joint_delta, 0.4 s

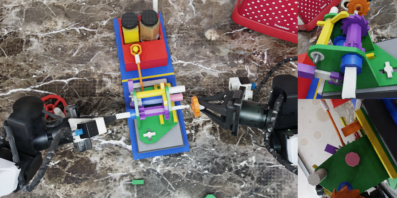R joints 6 85 21 32 -62 86, 273 -124 105, 31 92 -25, -47 -8 -88, 17. L joints -19 73 14 33 46 45, 237 92 110, 35 -89 -29, -89 -22 -41, 0. Camera 1 -2 853, 36 1 -93, 0 -100 -1

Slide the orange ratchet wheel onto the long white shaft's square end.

R499503502502497498483
